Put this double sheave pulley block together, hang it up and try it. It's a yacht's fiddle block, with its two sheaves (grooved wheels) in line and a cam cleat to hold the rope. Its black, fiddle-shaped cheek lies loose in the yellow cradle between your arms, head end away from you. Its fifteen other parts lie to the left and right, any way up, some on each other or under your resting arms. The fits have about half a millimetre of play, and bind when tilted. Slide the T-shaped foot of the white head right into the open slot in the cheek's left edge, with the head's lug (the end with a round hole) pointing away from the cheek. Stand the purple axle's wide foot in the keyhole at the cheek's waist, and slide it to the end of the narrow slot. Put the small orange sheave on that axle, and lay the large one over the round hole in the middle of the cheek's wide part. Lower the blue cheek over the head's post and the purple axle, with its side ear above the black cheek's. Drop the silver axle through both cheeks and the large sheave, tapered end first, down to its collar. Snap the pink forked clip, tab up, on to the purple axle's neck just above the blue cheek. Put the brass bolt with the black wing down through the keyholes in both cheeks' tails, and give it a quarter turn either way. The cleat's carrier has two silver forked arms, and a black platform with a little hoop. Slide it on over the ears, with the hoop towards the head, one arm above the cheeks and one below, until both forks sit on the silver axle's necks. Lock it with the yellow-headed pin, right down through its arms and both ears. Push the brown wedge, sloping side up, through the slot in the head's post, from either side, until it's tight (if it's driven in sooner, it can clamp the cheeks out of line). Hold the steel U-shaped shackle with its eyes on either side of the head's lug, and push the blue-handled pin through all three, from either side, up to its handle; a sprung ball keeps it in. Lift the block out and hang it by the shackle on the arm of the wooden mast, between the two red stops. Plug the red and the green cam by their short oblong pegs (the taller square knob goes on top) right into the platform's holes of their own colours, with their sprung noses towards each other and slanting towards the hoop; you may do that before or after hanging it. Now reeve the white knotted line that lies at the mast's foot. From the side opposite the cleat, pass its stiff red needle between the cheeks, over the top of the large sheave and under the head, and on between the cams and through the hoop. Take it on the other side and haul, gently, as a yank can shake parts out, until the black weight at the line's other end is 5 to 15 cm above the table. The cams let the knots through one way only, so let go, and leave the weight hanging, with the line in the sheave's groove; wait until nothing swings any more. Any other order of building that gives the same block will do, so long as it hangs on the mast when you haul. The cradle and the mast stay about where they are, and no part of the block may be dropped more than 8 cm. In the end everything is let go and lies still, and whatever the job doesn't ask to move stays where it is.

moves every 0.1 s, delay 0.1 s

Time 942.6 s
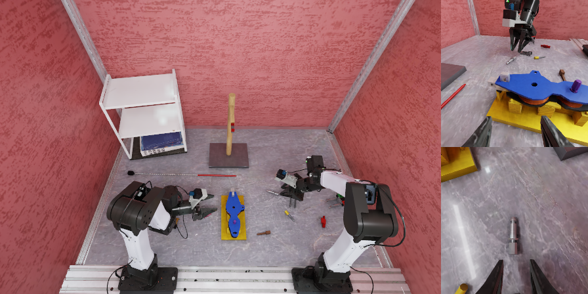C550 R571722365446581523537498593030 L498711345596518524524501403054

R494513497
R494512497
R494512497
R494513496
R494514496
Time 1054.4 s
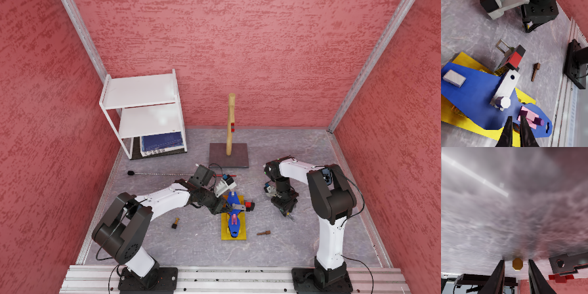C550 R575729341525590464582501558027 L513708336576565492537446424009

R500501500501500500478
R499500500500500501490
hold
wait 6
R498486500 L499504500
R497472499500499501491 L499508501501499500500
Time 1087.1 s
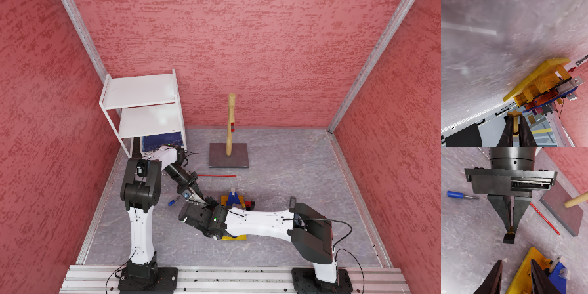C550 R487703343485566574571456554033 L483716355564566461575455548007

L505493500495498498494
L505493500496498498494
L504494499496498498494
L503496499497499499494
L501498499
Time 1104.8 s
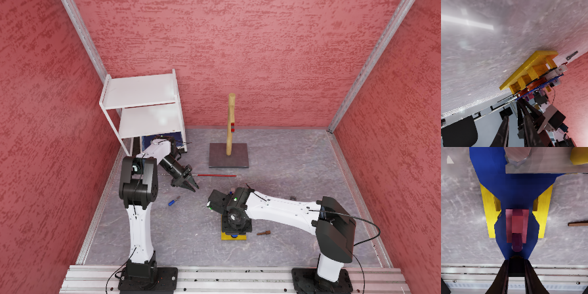C550 R516712316499600498600501499018 L478708359567562459573455551016

hold
hold
hold
hold
hold
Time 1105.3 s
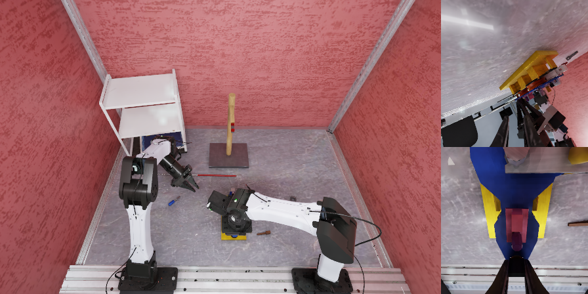C550 R516712316499600500600501499018 L478708359567562459573455551016

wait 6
R501501502500494499490
R502500503499488499490
R501500503499482499490
R499500503499478499490
R498500502498476498490
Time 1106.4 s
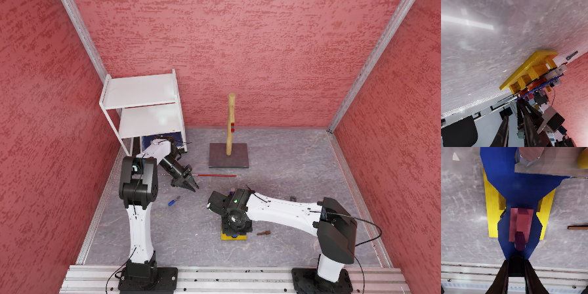C550 R516712316499600500600501508017 L478708359567562459573455551016

R498500502498475498490
R498500501498474498490
R497500499499474499490
R497500499499474499490
R498500500499474499490
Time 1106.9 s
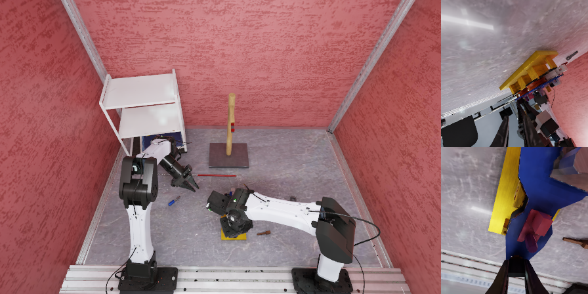C550 R516712316500600500594500534017 L478708359567562459573455551016

R498500501499474499490
R498500501499474499490
R497500501499474499490
R497500501499474499490
R497500501500474499490
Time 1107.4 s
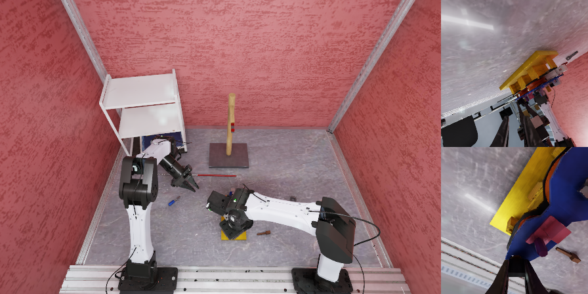C550 R516712316500600500581500559017 L478708359567562459573455551016

R497500501500474498490
R497500501500474499490
R497500501499474499490
R497500501499474499490
R497500500499474499490
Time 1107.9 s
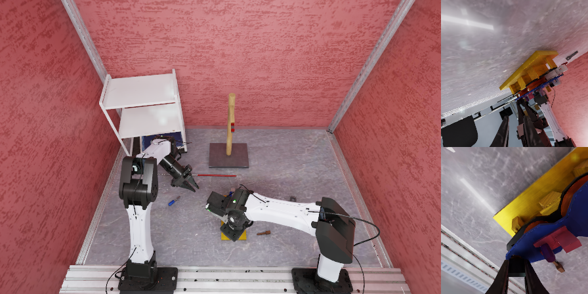C550 R516712316501600501561499579017 L478708359567562459573455551016

R497500501499474499490
R497500500499474499490
R497500500499474499490
R497500500499474499490
R497500500499474499490
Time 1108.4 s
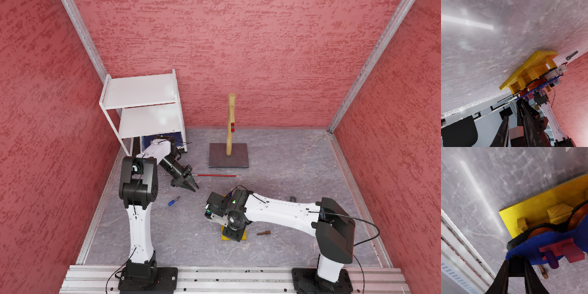C550 R516712316501600502534498594017 L478708359567562459573455551016

R497500500499474499490
R497500500499474499490
R497500500499474499490
R497500500498481500490
R497500500498487500490
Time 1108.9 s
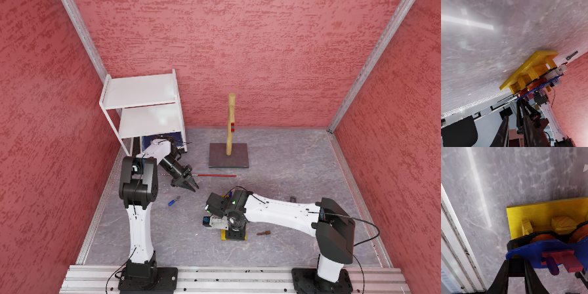C550 R516712316501600503507497600017 L478708359567562459573455551016

R497500500498493500490
R497500500498495500490
R497500500498497500490
R497500500498497500490
R497500500
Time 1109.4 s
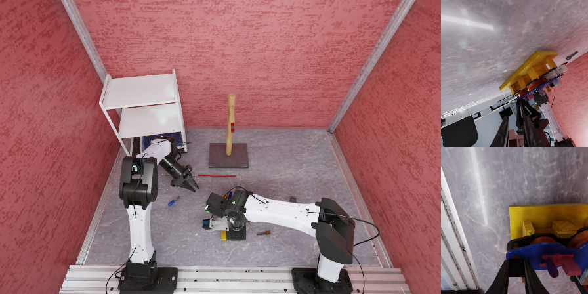C550 R516712316502600503502497600017 L478708359567562459573455551016

R497500499
R497499499
R497500499
R497499499
R497499499
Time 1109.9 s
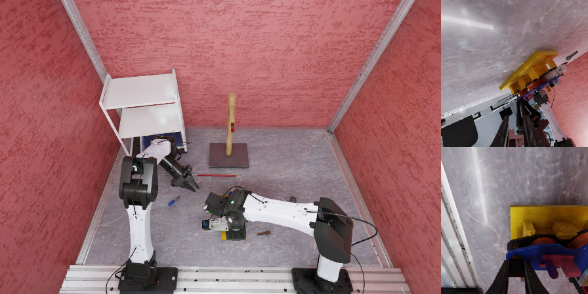C550 R516712316503600502500498600017 L478708359567562459573455551016

R497499499
R498500499
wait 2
R499499499500501501514 L485503495504501504507
R499500499500501501508 L471505490508502508507
R499499499500501501506 L462506487510503511500
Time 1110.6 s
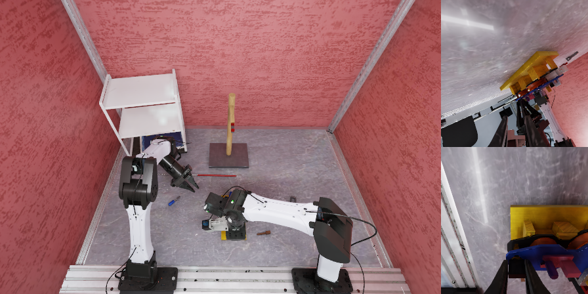C550 R514712317502600502500498600028 L476710357566564460574457552022

R502494499 L457503487514505513500
R503490499 L457503488516506514500
R504488499500500499500 L458505487515507514500
R504482499 L456507487514507516500
R503477500 L455508487513507517500
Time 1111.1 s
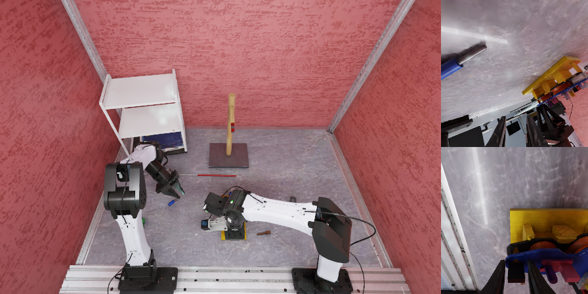C550 R515712316502600502500498600026 L460711352555577468580462545022

R503476500 L456508487512507517500
R501475500502497500500 L454507487512507518500
R500474501504495500500 L453507488511506518500
R498474503505493501500 L454507488510506518500
R495480506508490501500 L453507488509506519500
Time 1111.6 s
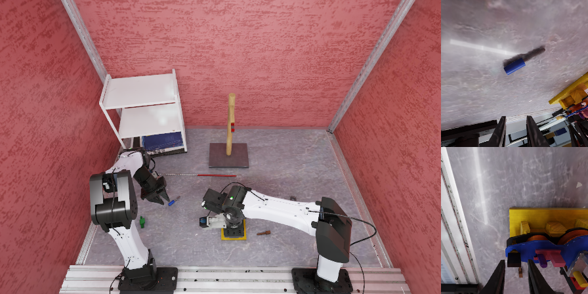C550 R513707317501600502499498600026 L445713347540588475587471540022

R493486507510486502500 L452507488509506520500
R492490508512485502500 L453506488508506520500
R488492511514484503500 L451506488507505520500
R487493513515484503500 L450506488506505521500
R488494513515485503500 L452506489505505521500
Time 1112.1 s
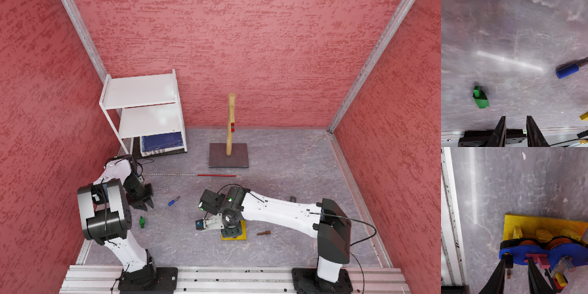C550 R509705319497599512483488598026 L427717341520596481592488537022

R486497514517483503500 L466504493504505516500
R483497516519481503500 L479501499503505511500
R479497518521480503500 L488499502503504507500
R476495520522480504500 L492499502503503505500
R475496521523480503500 L493499501502503504500
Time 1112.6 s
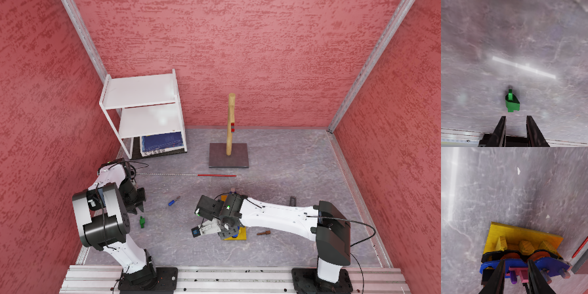C550 R503707323490596527463471588026 L420718339510598483594497535022

R475497522524481503500 L494499500502503504500
R474498522525481502500 L495498500502502503500
R473499522526482501500 L497498500
R471499523527483500500 L498499501
R470498523528484500500
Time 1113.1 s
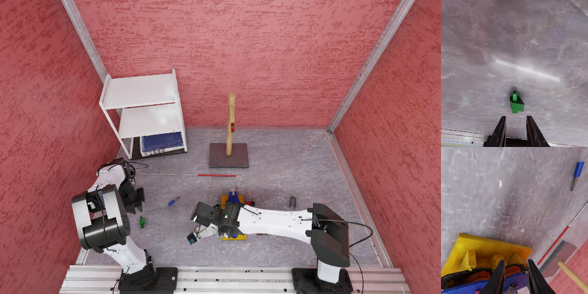C550 R495709328481588544446453570026 L419717339506599485595499532022

R471497523527487500500
R474495522525489500500
R477493520523491500500
R481491517520494500500
R485491514517496500500
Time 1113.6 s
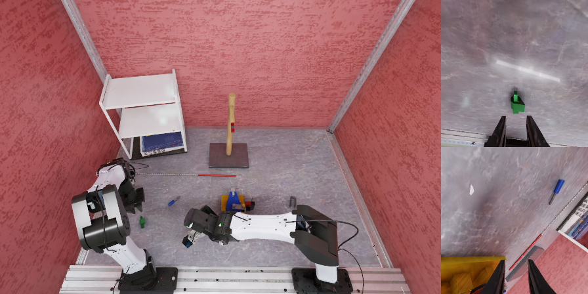C550 R485712335473574561435439545026 L419717339506599485595499532022

R488492511515497500500
R489492511514498500500
R490493510513498500500
R491494509513498500500
R493493508511499500500
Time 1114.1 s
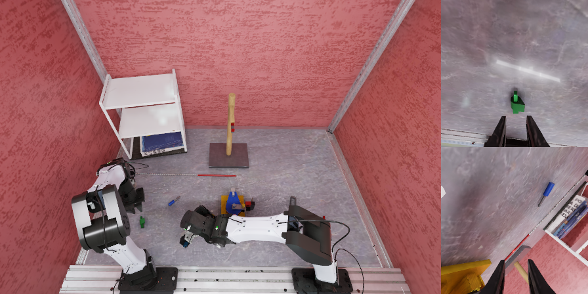C550 R481712337471568568432436535026 L419717339506599485595499532022

R495493506509500500500
R497492504507501500500
R499492503506501501500
R499491503505501501500
R499492503505501501500
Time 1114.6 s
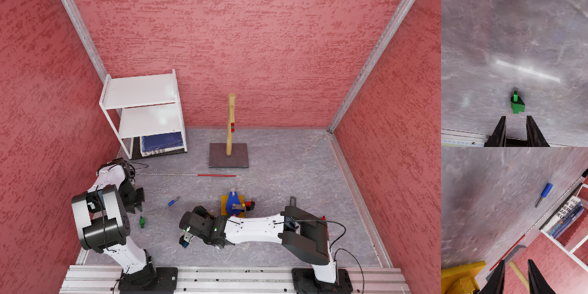C550 R480712338470565570431435531026 L419717339506599485595499532022

R500492503505501501500
R500493502504501501500
R500495501503501501500
R501496501
R501497501
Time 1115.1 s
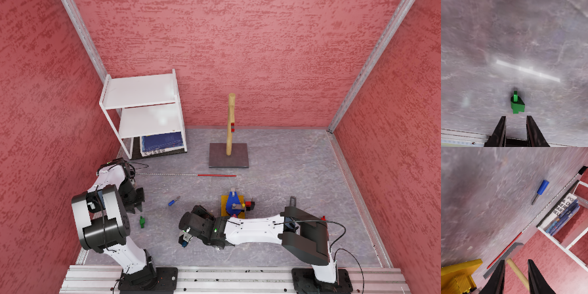C550 R479711339470561573431433529026 L419717339506599485595499532022

R501498500
R500498500
R500497500
R500498500
R500498500
R500498500
R499497500
R499497500
R499497500 L502510499
R499497500 L503517499
R499497500 L503517500
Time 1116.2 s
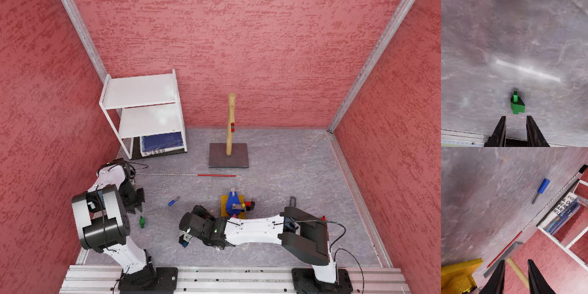C550 R480711339471561573431433529026 L419719339506599484595499532022

R499497500 L502515503
R499498500 L501513506503501501500
R499498500 L500510505
L500510504
L500509505
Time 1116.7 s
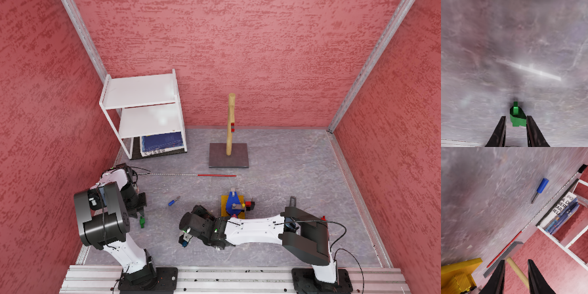C550 R480711339471561573432433528026 L419725337506598483595499532022

L501509504
L501509503
L501509503
L501509503
L501507504
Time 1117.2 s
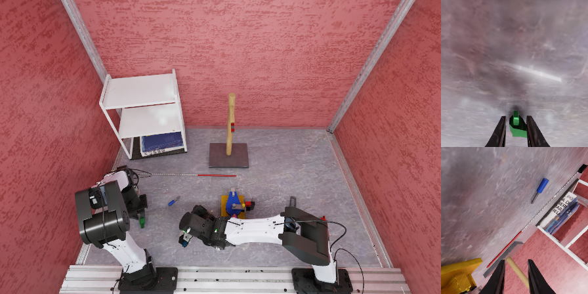C550 R480711339471561573432433528026 L419728337506598483595499532023

L501504504
L500502504
L500501503
L501501503
L501500502
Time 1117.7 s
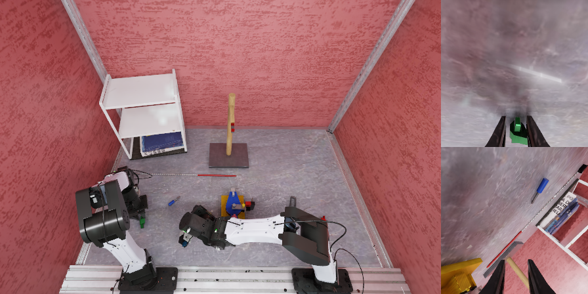C550 R480711339471561573432433528026 L419729337506598484595499532023

L501500502
L501500502
hold
hold
L500500500500500500478
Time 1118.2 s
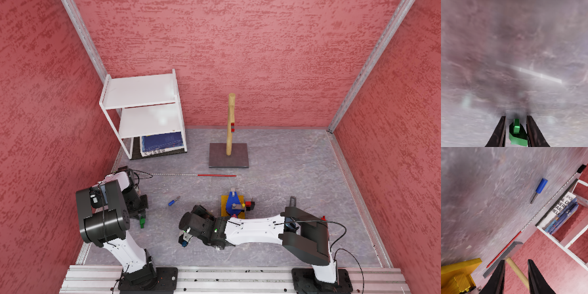C550 R480710339470561573432433528026 L419729338506599484595499532023

L500500500500500500478
L500500500500500500492
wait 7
L501485500
L501471500
L511463503500506497496
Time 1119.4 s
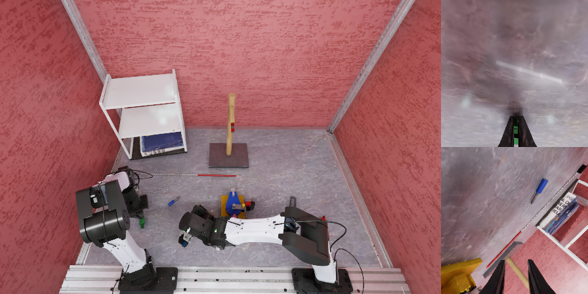C550 R480710339470561573432433528026 L420728337506598483595499531005

L520458507502511493496
L531468508502517489496
L538479505501520485496
L541487505501522484496
L541489507502522483496
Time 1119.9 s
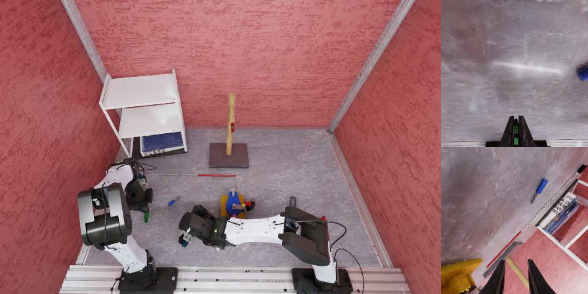C550 R480710339470561573432433528026 L428719341512598483598491516005

L541490510502522482496
L541491511502522482496
L542492511502523481496
L543492511502523481496
L544491511502522481496
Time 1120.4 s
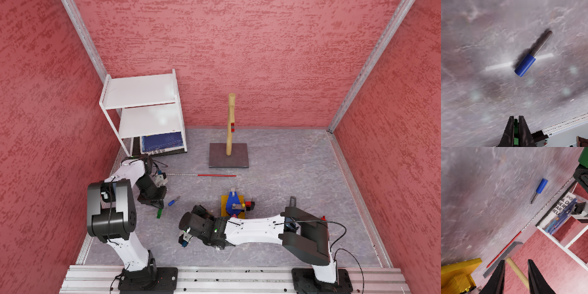C550 R480710339470561573432433528026 L444718344525595480595472487005

L545491511502522480496
L545490510502521479496
L546490510502521479496
L547490510502521478496
L548489510502521478496
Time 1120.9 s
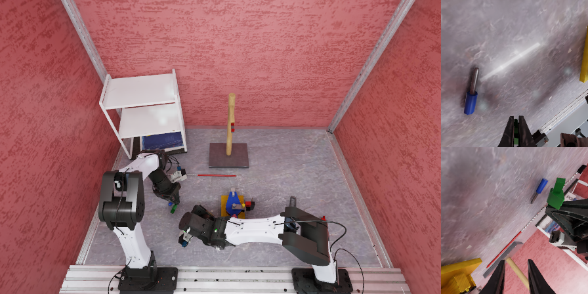C550 R480710339470561573432433528026 L461717349539588472578452459005

L546489509502519478496
L541489507501516480496
L535489505501513482496
L523489503500509486496
L520489502500507488496
